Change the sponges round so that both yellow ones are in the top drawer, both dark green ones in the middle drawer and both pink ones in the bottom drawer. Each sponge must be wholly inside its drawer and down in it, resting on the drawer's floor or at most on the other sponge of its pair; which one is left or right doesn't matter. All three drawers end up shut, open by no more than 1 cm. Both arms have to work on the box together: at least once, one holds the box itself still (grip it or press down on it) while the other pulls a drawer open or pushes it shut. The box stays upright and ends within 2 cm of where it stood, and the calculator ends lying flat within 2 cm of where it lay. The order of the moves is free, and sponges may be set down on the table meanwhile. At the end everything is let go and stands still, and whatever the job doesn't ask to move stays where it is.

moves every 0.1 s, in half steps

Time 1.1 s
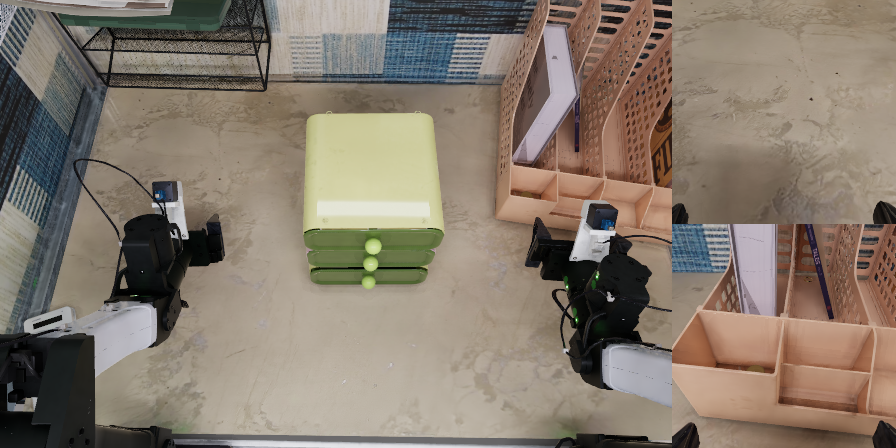C565 R591688340509532594600497492095 L433697347499555584600501501094

R477500479496498500494 L514476503500512500491
R456500460492498500494 L528452507502524498491
R441500445490498503500 L539430512504532498494
R441502439488500503494 L549408520508538498489
R447514437484506503494 L549408520508542498490
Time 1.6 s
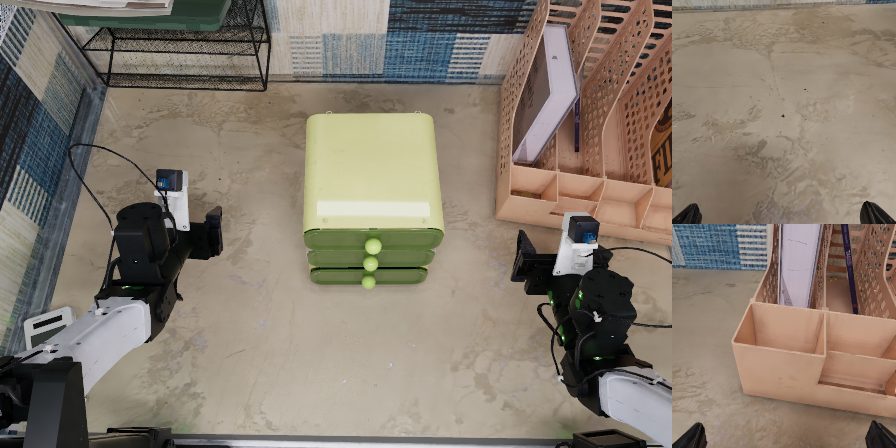C565 R580685332503533594600497498085 L439689348511553584599500487078

R453524434480508503500 L549422512502542498495
R455526434480508501493 L548426506500544498490
R460528432478510501494 L550422503502544498490
R462528432478512499500 L548420504502544498494
R464526432478512499494 L550416503504544498490
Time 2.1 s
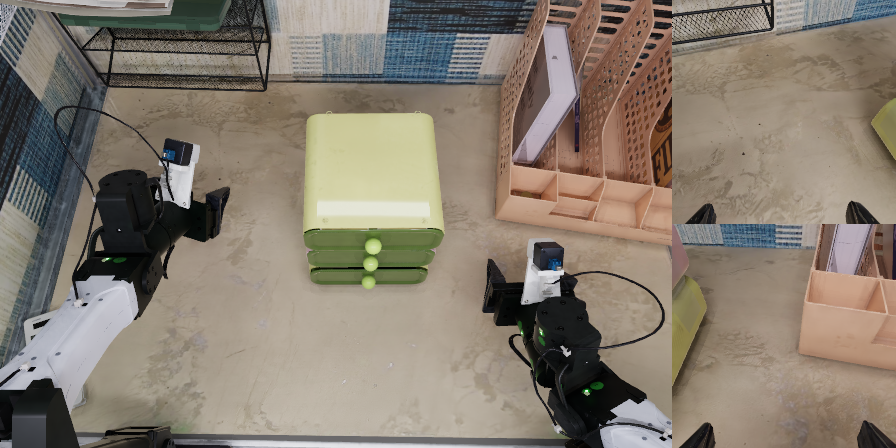C565 R565686320497540592600499503077 L447676352531552579593498465064

R467522434480514497494 L550414501504544498490
R467510440484514499500 L550418499504544498494
R461500448490516499494 L550420497502544498490
R459496452494518500494 L550424497502546496490
R460496456496518500500 L550434497500544496495
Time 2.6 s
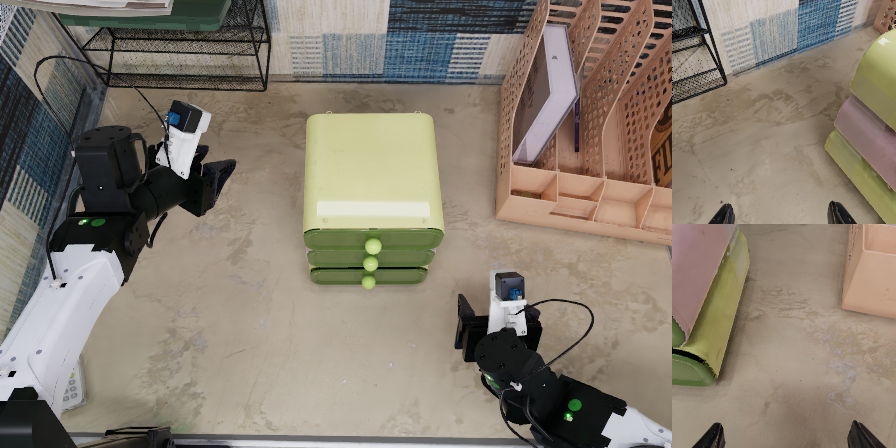C565 R553689308495549587600499506068 L454660354548549573584499445047

R456500466502518500500 L556444495498544496493
R451498477508518502500 L560448493498544496493
R445494483512518503500 L564448493498544496495
R437490491516518505500 L572452492500546496495
R432488496520516507500 L583458488500548496495
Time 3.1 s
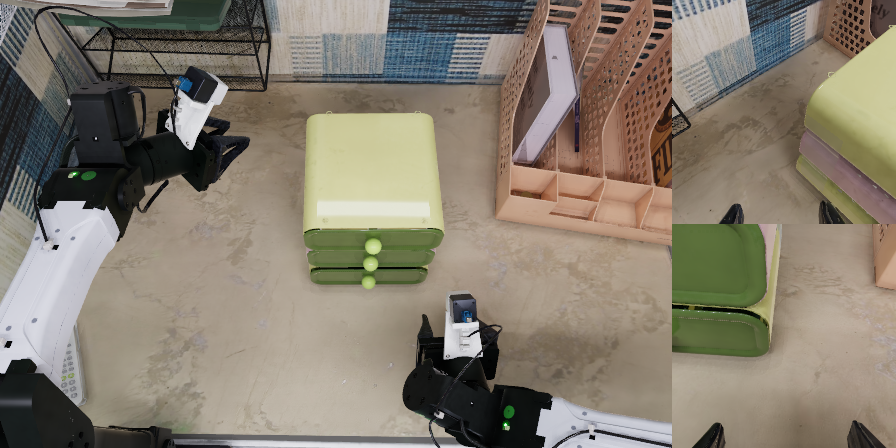C565 R538693301498550586600496504068 L464649357566547559568498426037

R432488500522514507500 L583464486500546496500
R428490498524512507494 L589472485500546496500
R422486500524512507494 L593478487502546496500
R422486498524510509500 L595482487502544496500
R450482501520510507500 L567486485500532496500
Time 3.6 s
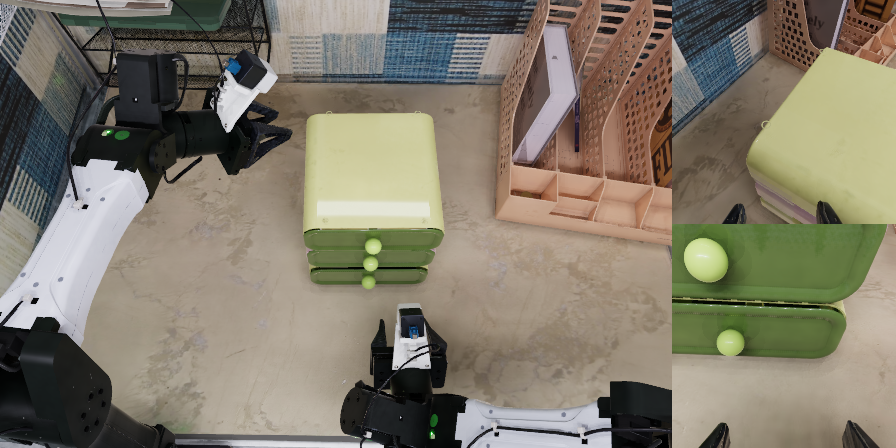C565 R521696300499543590600497502062 L481646357578547541547498412036

R466484500518508503500 L555486485502528496500
R472486501518508501500 L549486485502524494500
R468490500516506499500 L552486491502524494500
R472490497514504497500 L550488489502524494500
R480488497514504497500 L542488490502520496500
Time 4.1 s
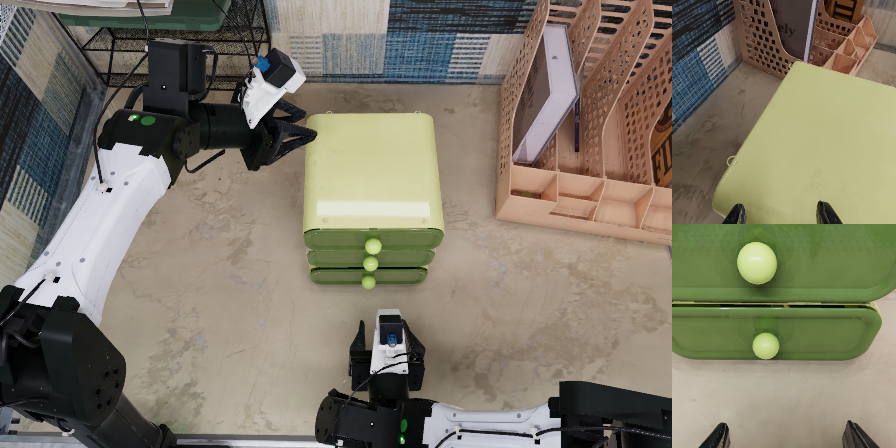C565 R514696300500539592600500500062 L489646357583546532537498407036

R484488499514504495500 L534486490502518496500
R486490499512504495500 L532486490502516496500
R488490499512504495500 L530488490502516496500
R486490499512504495500 L528490491500514496500
R486490499512504495500 L528490491500514496500
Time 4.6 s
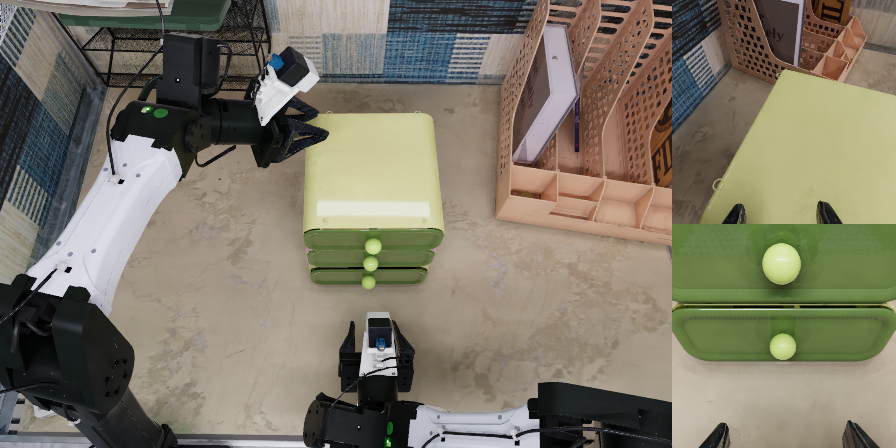C565 R510696300500537593600500500062 L493645357585545528532498405036

R492490498510504495500 L524488491500512496500
R498488498510504495500 L517488489500512496500
R504488500510504493500 L511488489500510496500
R504488500510504493500 L511488489500508496500
R504488500510504493500 L510490491500508496500
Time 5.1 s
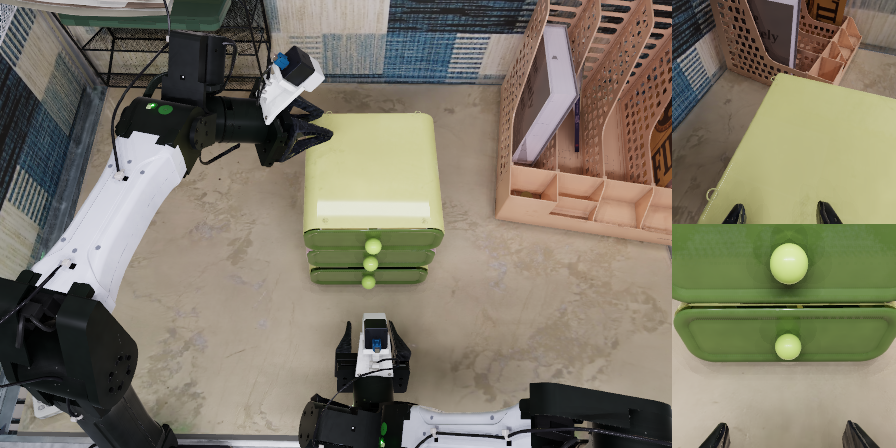C565 R509696299500536593600501500062 L494645357585545526530498405036

R502490500508502494500 L510490491500508496500
R502490500508502494500 L510490491500508496500
R502490500508502494500 L510490491500508496500
R502490498508502494500 L510488491502508496500
R502490498508502494500 L510488491502508496500
R502490500508502494500 L510490493500506496500
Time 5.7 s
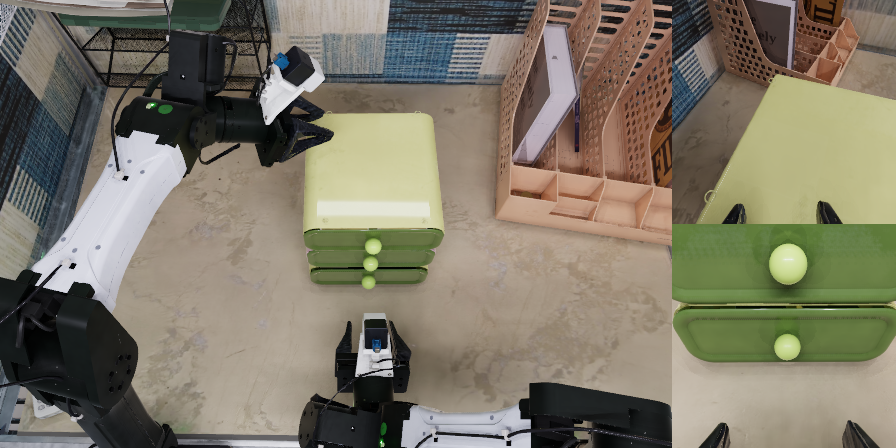C565 R510696299501536593600500499062 L495645356586545525529498404036

R502490500508502496500 L508492494500506496500
R502490500508502496500 L508492494
R502490500508502496500 L508492496
R502490500508502496500 L508492496
R502490500508502496500 L508492496
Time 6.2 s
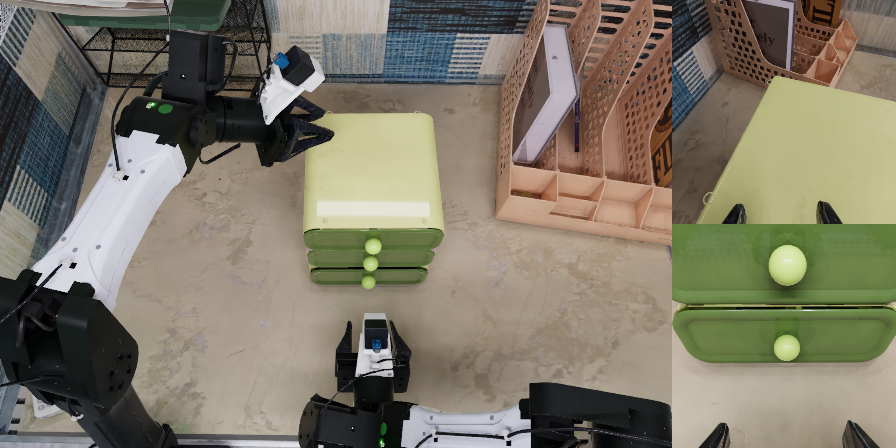C565 R510696299501535594600500499062 L495645356586545525529498404036

R500490498508502496500 L506494496
R500492498506502496500 L506494496
R500496500 L506494496
L506496496
L506496496
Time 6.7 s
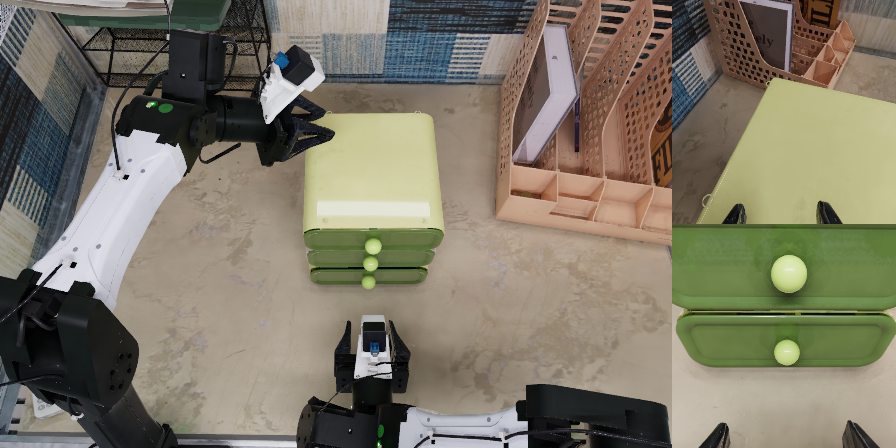C565 R509695299502533594600499499062 L495644356586544524528498404036

L506496496
L504496496
L504496496
L504496498
L504496498
L504496498
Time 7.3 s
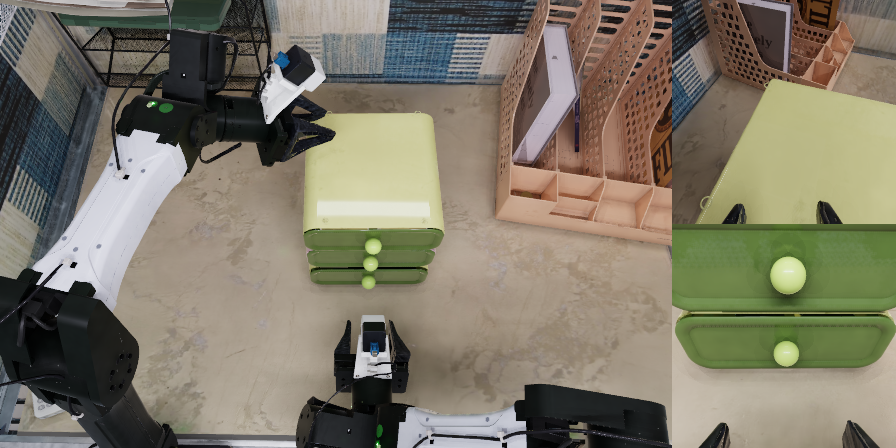C565 R509695299502532595600499498062 L495644356587544524527498404036

L502498498
L502498498
R501516524 L506514508
R501532550 L511532515
R504548570 L515548523500498500500
R504556578 L515556527
R492542571496492502500 L511562523498496502500
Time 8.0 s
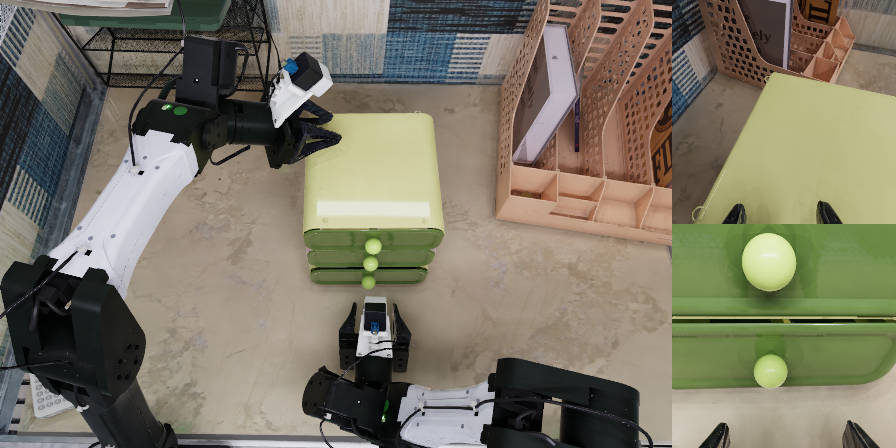C565 R512702310507531595600495494062 L498650358587544522526497403036

R481526563496488506500 L505564522496494504500
R480510541498488508500 L501546516496494504500
R482504533498488506500 L495546510492492506500
R487504527496490504500 L492544504490492509500
R491506524496490504500 L490554503487492511500
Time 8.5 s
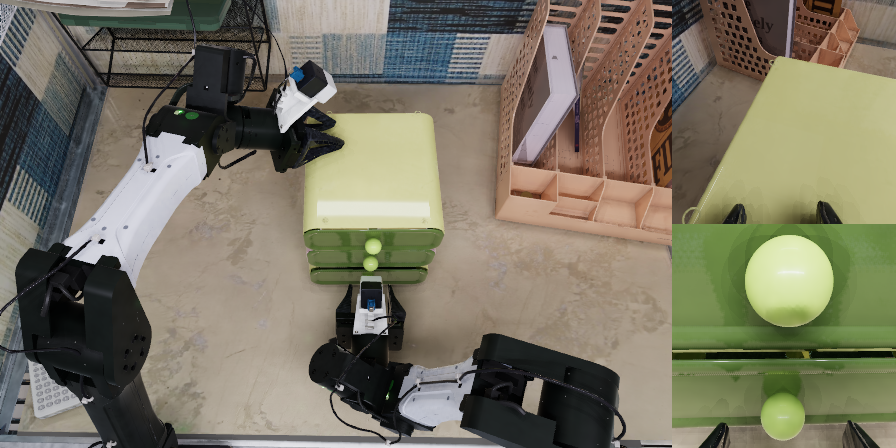C565 R510704317505531595600497496062 L498655360587545522526496404036

R493508520496492504500 L490554501487492511500
R493508512496492502500 L488560501485490511500
R490508505496492502500 L486568499483490513500
R492506502496492504500 L486572499481490513500
R492506502496492504500 L484578495477490515500
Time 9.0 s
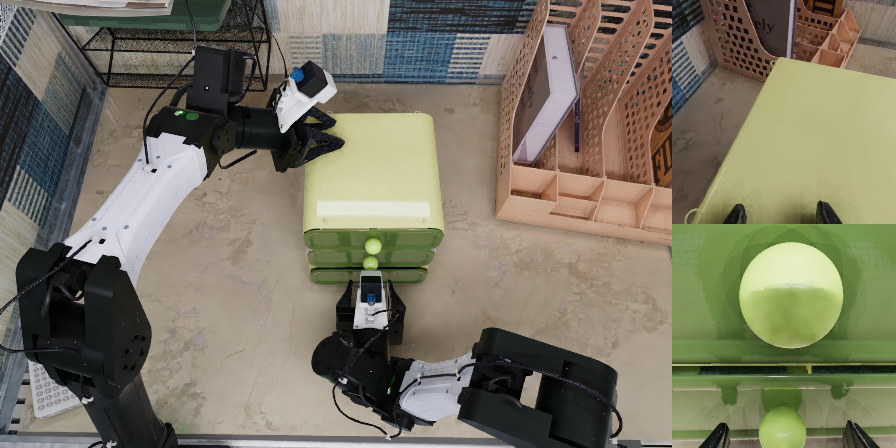C565 R511704319504531595600497497062 L498655360587544522526497404036

R492506502496494504500 L484584495475488517500
R494506502496494504500 L482590493473488517500
R494506502496494504500 L482590493473488517500
R494506502496494504500 L482590493473488517500
R494506502496494502500 L482590493473488517500
R494506502496494504500 L482590493473488517500
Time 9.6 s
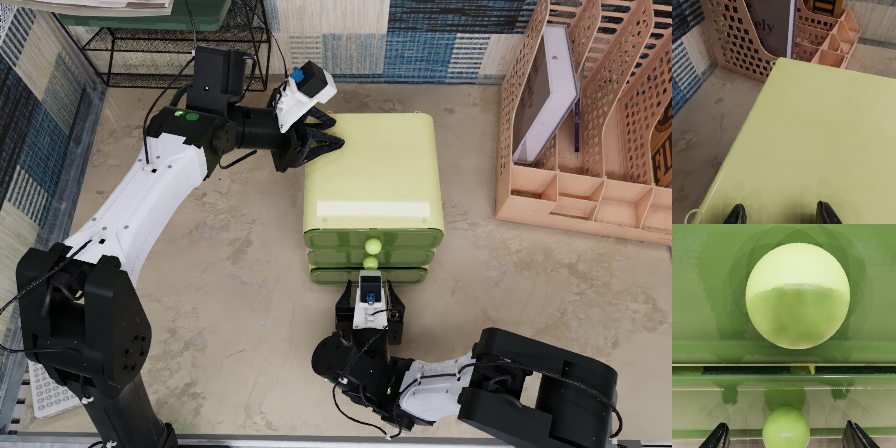C565 R510704319504531595600497497062 L499655360587544523526497404036

R496506502496494502500 L482590491471488518500
R498504502 L482590491471488518500
R498504502 L482590491471488518500
R500504502 L482590491471488518500
R500504502 L482590491471488518500
R500504502 L482590491471488518500
R500504502 L482590491471488518500
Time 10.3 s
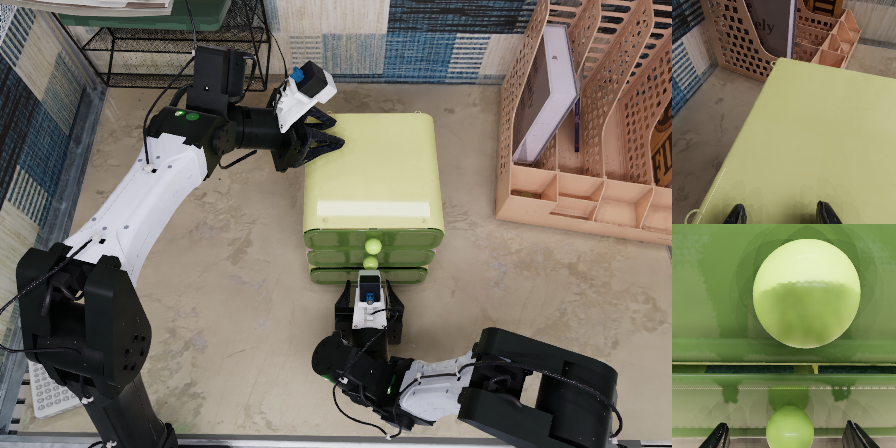C565 R510704319502532595600497498062 L499655360587544523526497404036

R500504502 L482590491471488518500
R500504502 L482590491471488518500
L482590491471488518500
L482590491471488518500
L482590491471488518500
